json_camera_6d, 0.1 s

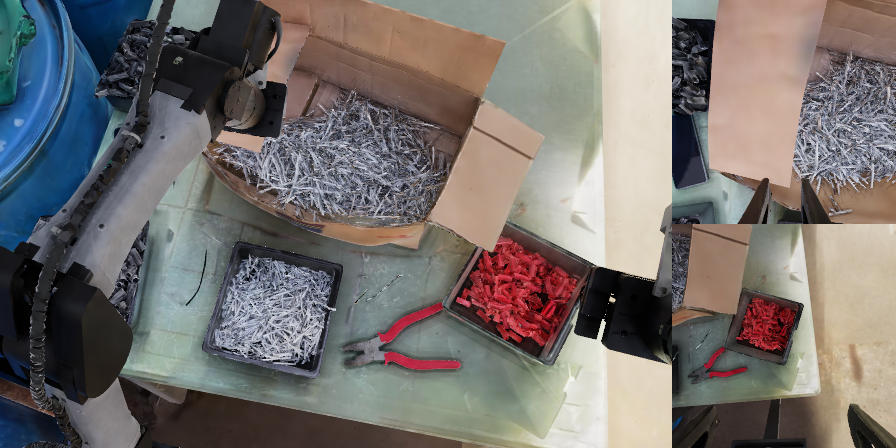R 290 80 596, 11 -6 99, 97 23 -10, 93. L -105 -148 811, 7 -9 99, 98 17 -5, 24. Camera 896, 0 -39 -92
{"right": {"position": [0.290, 0.080, 0.596], "rotation": [0.226, -0.971, -0.081, 0.968, 0.233, -0.098], "gripper": 0.093}, "left": {"position": [-0.105, -0.148, 0.811], "rotation": [0.164, -0.981, -0.105, 0.984, 0.170, -0.052], "gripper": 0.024}}

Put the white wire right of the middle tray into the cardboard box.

{"right": {"position": [0.290, 0.080, 0.596], "rotation": [0.226, -0.971, -0.081, 0.968, 0.233, -0.097], "gripper": 0.093}, "left": {"position": [-0.137, -0.132, 0.813], "rotation": [0.209, -0.976, -0.064, 0.975, 0.214, -0.068], "gripper": 0.024}}
